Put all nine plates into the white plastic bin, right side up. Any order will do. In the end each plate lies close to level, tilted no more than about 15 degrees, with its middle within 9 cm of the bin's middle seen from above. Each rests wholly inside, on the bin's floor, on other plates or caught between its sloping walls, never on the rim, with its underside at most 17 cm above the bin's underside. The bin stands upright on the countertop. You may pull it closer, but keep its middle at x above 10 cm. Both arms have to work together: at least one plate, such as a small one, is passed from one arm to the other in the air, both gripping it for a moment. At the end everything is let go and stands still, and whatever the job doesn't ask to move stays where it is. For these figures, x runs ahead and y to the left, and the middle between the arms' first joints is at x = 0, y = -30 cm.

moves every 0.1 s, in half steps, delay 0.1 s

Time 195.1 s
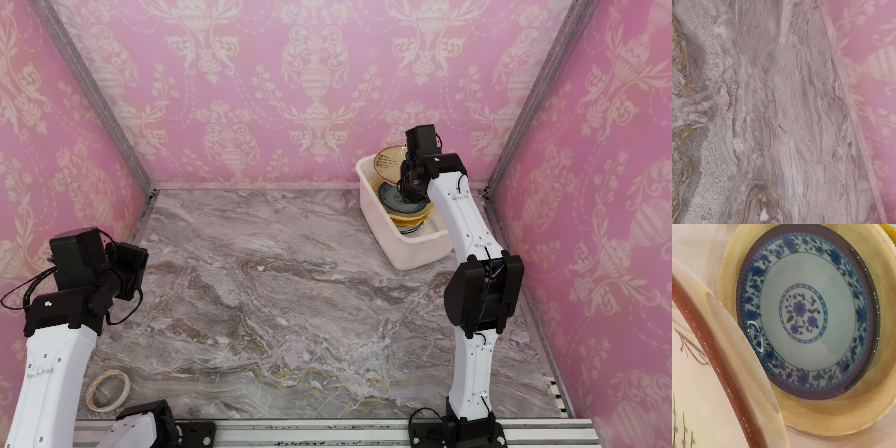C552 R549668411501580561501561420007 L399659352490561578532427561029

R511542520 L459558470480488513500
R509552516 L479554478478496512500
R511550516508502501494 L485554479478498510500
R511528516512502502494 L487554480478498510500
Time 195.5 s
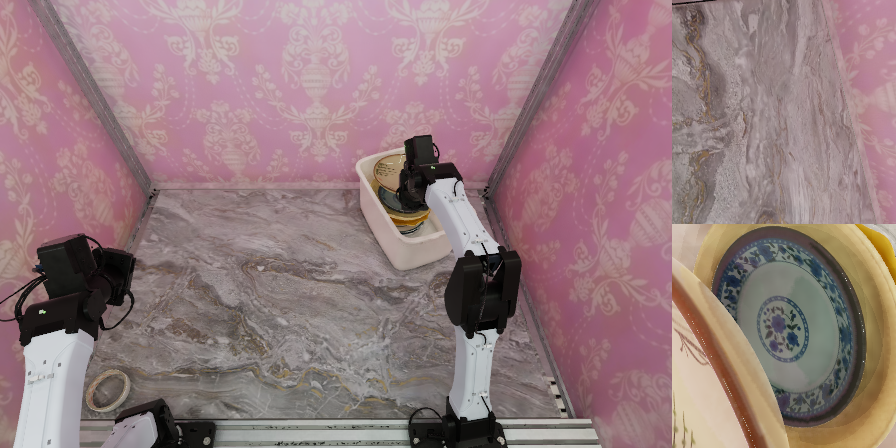C552 R550679412501581558501558419007 L393660350483561578529427563029

R512518514511502504494 L488554478478498510500
R511502516514502502494 L489546480480498509500
R512500514514502502494 L493530484485498505500
R514500511510504502494 L496518489489498502500
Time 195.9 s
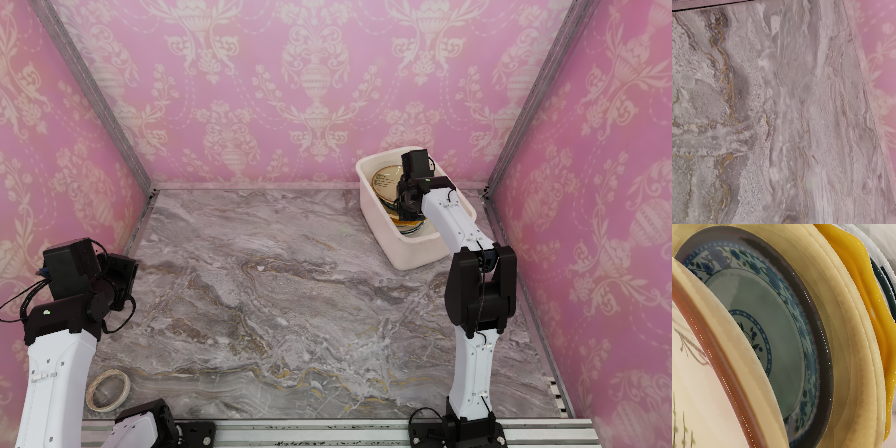C552 R549687412500581558501558419007 L392665348481565574531433567029

R515494507508504501494 L499512494494498501500
R513488506508504501494 L500508498
R513492504508504501494 L500504500
R516498499504504501494
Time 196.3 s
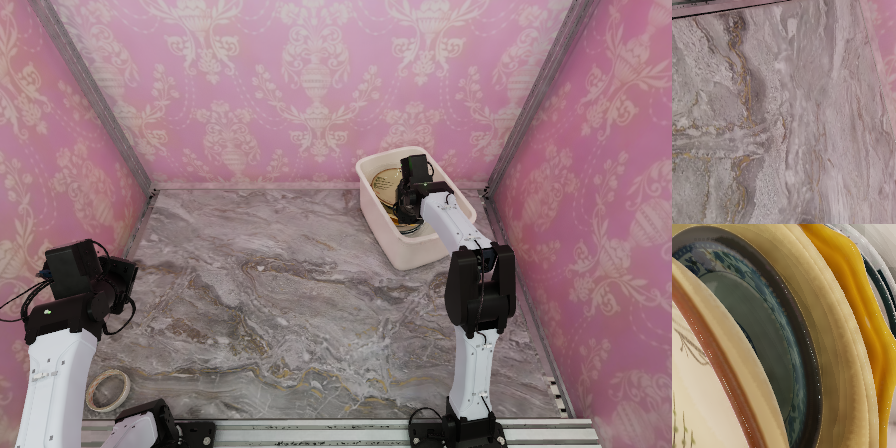C552 R549690413500581559501559419007 L391666347479567571531436570029

R515500495
R514502490498502502494
R515504486
R513502486496502501523
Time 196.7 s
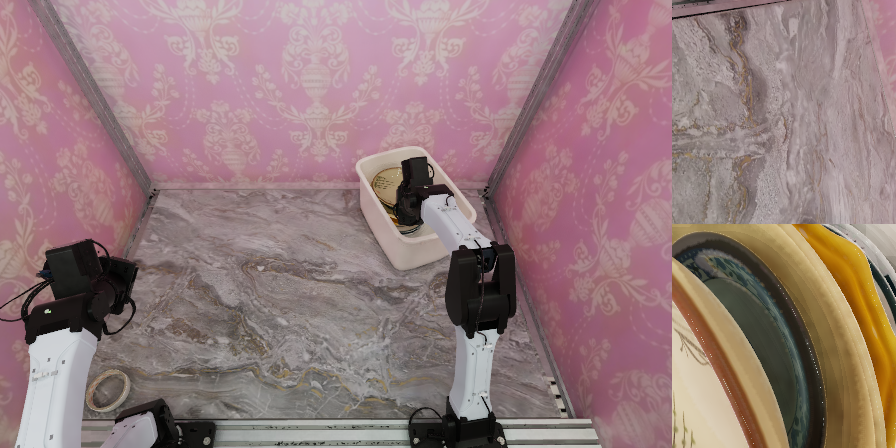C552 R550691414500580560501560420007 L391666347479567571531436570029

R513502486496502499523
R511502484496502499517
R511504482494502499500
R512508480492502501500
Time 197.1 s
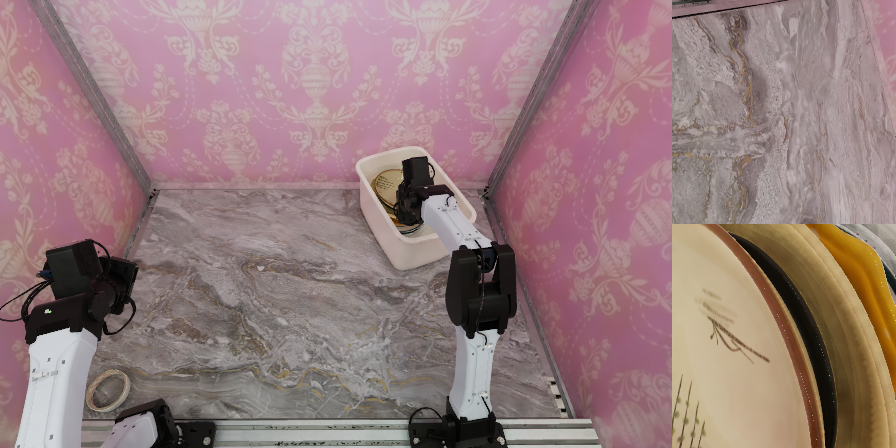C552 R550690415500578562500562422028 L391667347479567571531436570029

R512508480490502500500
R512508480490502500500
R511508482492502499500
R507510485492502499500
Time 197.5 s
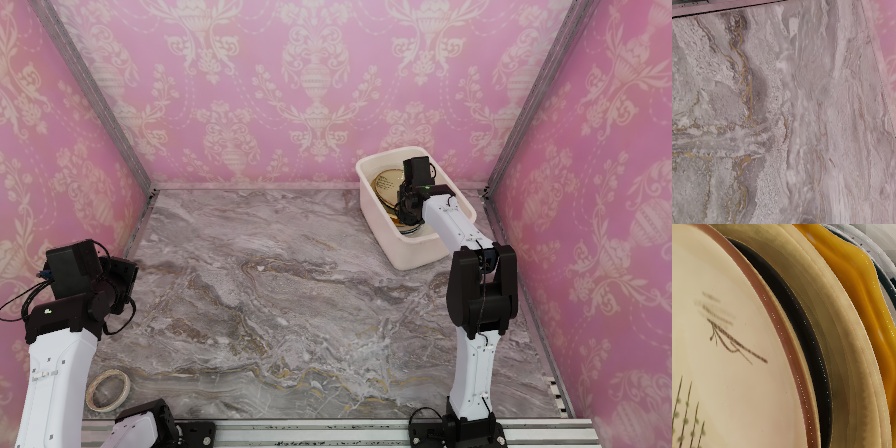C552 R551690414500579561500561421028 L391667347479567571531436570029

R502512488494500499500
R501510494
R500508498
R500504500
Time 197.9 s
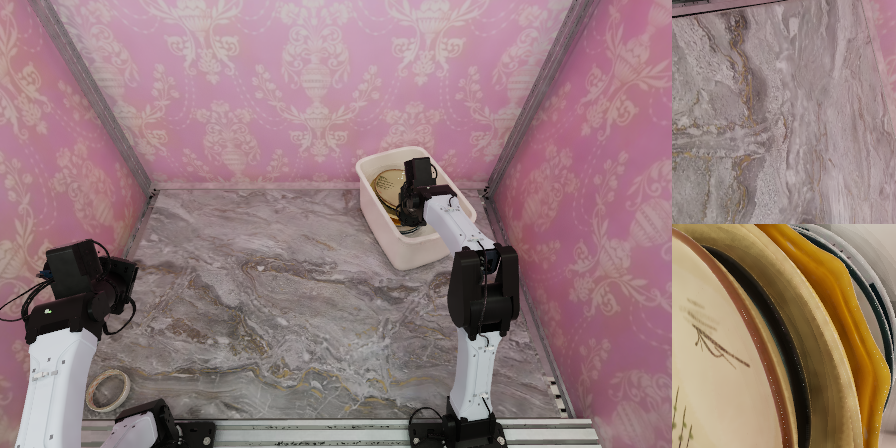C552 R551691412501581559500559419028 L391667347479567571531436570029

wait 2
R497496491
R497490481
R495488471
R494486464498500500500
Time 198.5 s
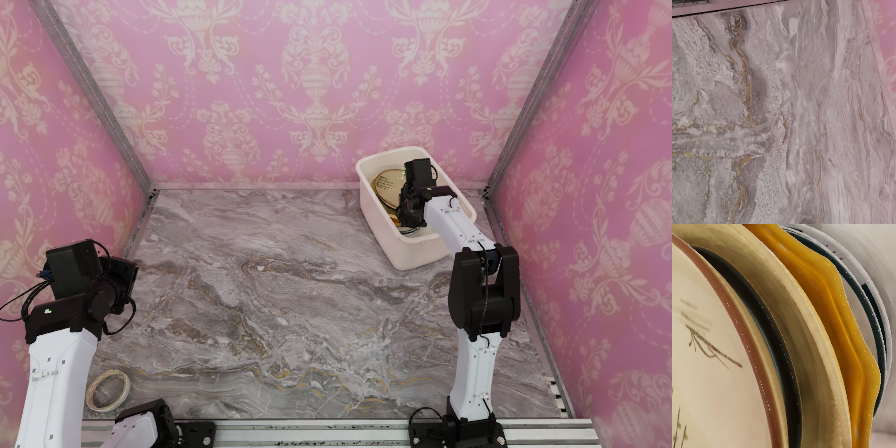C552 R552690411501581559500559419028 L391666347479567571531436570029

R495484473
R496480487496500499500
R497466495
R498448500500498500500
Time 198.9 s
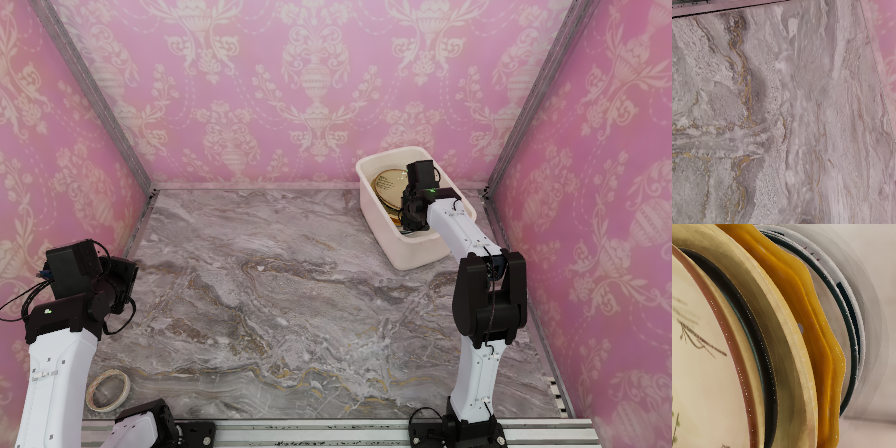C552 R552689406501582557500557418028 L391666347479567571531435570029

R503416496506492501500
R506400487510486502500
R517384460518476503500
R528370444526472505500
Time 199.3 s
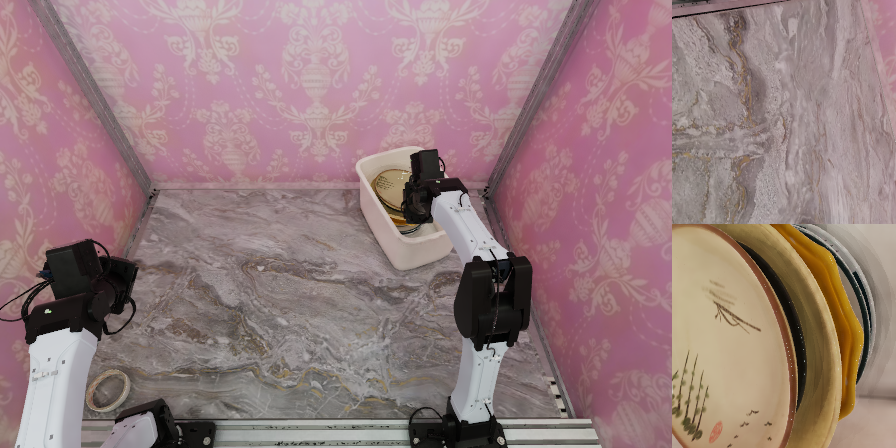C552 R552679405498581559503559419028 L391666347479567571531435570029

R532390433528470505500
R526422432526468505500
R516456442520468503500
R514474446520468501500
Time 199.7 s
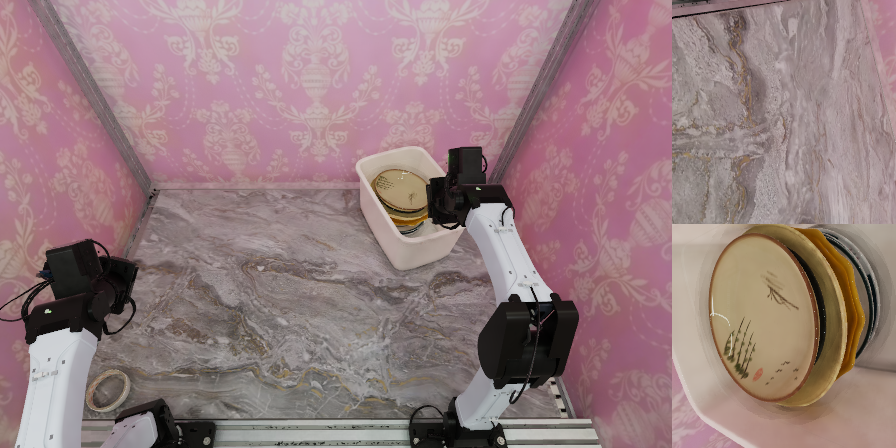C552 R561661391488572568510569428028 L391666347479567571531435570029

R514476446524468502500
R516474444526470503500
R518474444528470503500
R517478448528472503500
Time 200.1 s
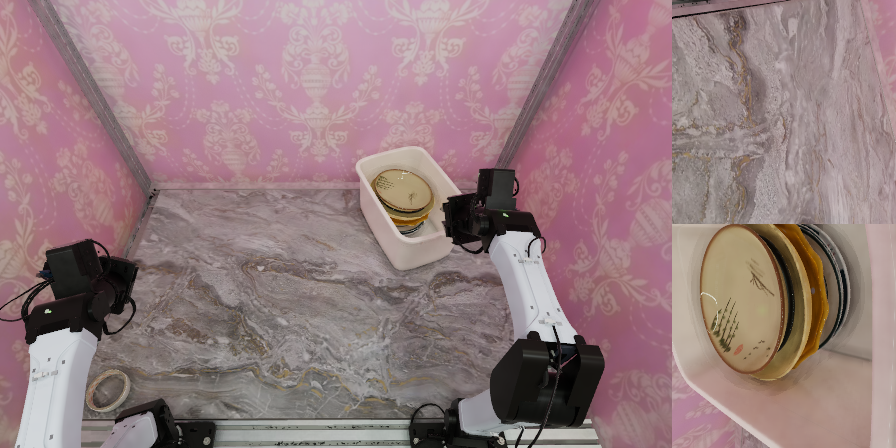C552 R566661381481568570516573433028 L391666347479567571531435570029

R515486452524472502500
R506486467520476501500
R504488478518480501533
R504494487514486500533
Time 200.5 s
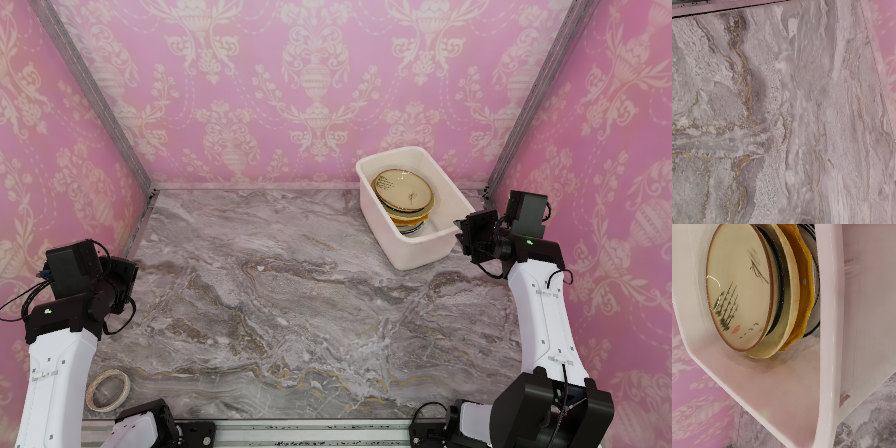C552 R570660370474562574520578441044 L391666347479567571531435570029

R510498490512492502517
R509496494510494502500
R507492495510494500500
R507490497510494500500
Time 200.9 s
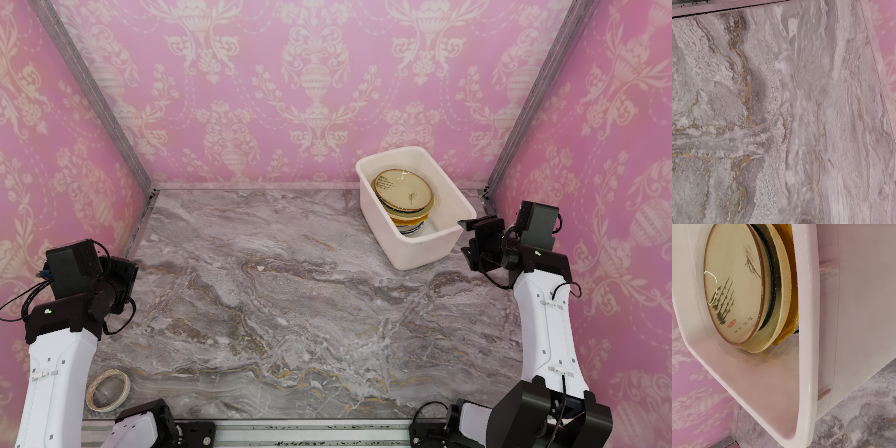C552 R573662367473561574520579442060 L391666347479567571531435570029

R507492497510494500500
R507494497508496501500
R507496497508496501500
R502494502508496499500
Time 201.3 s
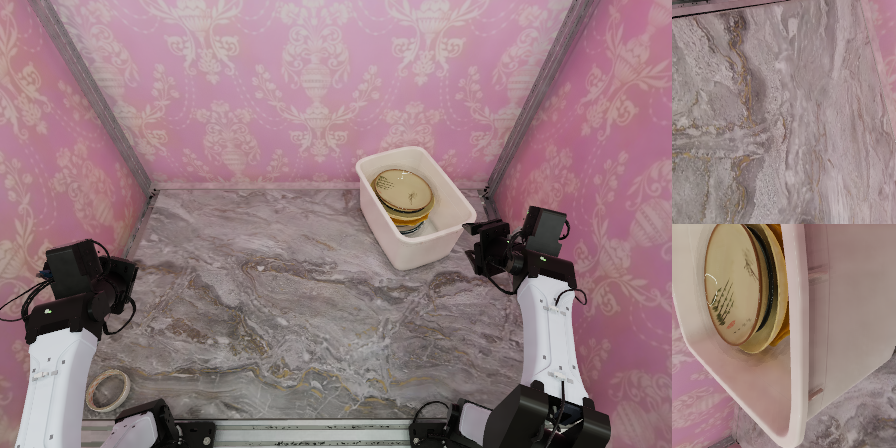C552 R575662365473560575519580443060 L391666347479567571531435570029

R499492506506494499500
R496490510506494499500
R496490510506494499500
R496490510506496501500
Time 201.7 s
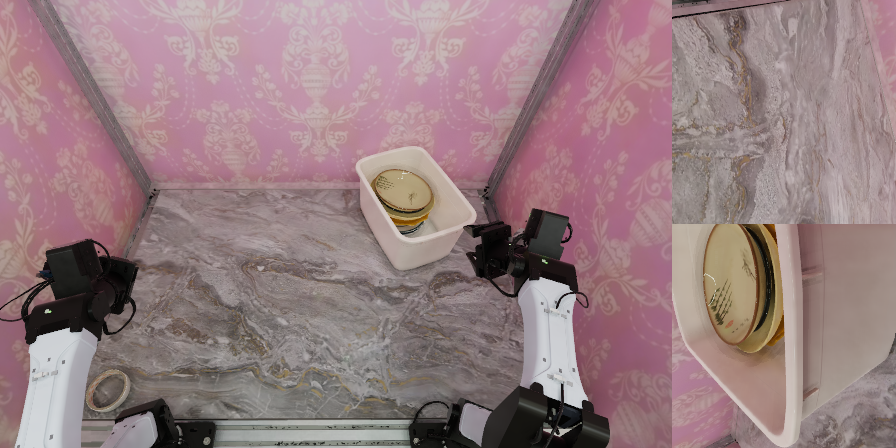C552 R575662364472560575520580443060 L391666347479567571531435570029

R496490510506496501500
R498490510506498501500
R500492510
R501494508
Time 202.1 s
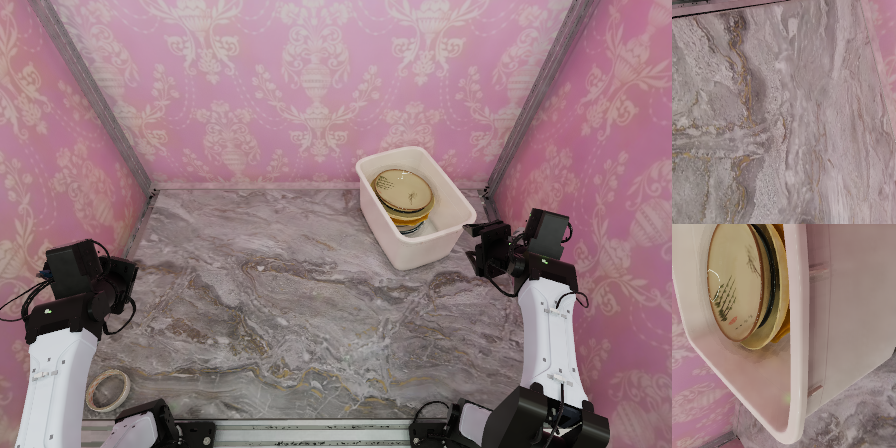C552 R575662365471559576520581445060 L391666347479567571531435570029

R501498506
hold
hold
hold
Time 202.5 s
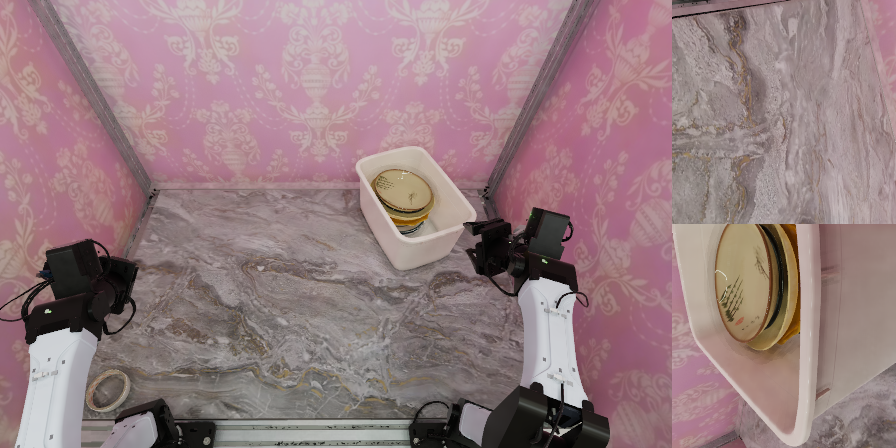C552 R575661366471557577521582446060 L391666347479567571531435570029

hold
hold
hold
hold
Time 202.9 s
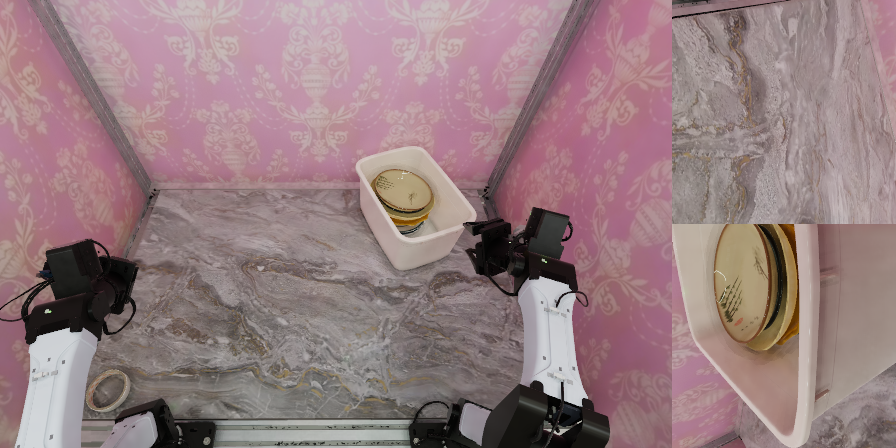C552 R575661366471558577521582446060 L391666347479567571531435570029

hold
hold
hold
hold
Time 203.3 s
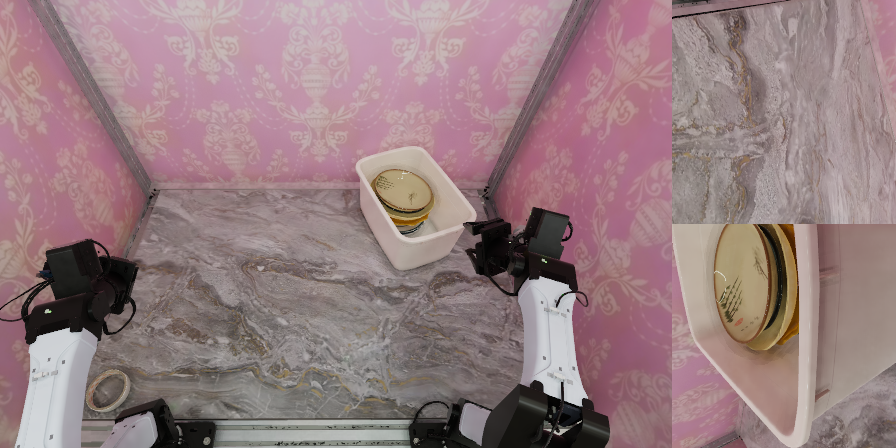C552 R575661366471558577520582446060 L391666347479567571531435570029

hold
hold
hold
hold
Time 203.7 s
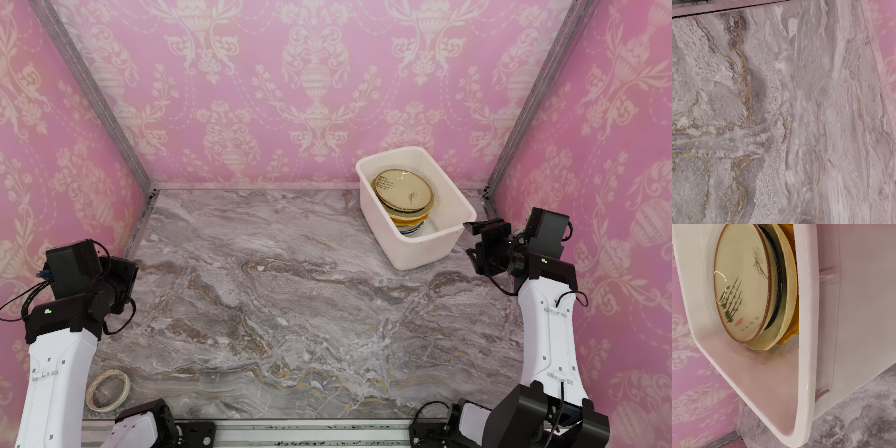C552 R575661366471558576520582446060 L391666347479567571531435570029

done
